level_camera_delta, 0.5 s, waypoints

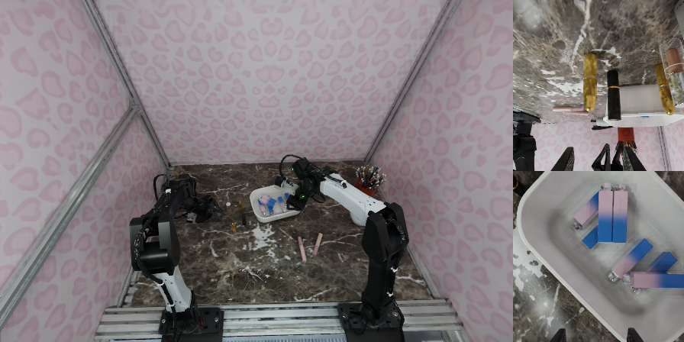R 145 761 482, -29 94 16, 49 0 87, 47. L -157 768 427, 67 74 4, -4 -1 100, 38. Camera 893, 0 75 66, 100 1 0

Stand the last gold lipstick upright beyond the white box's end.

R500500500500500500499 L491474490499503500501
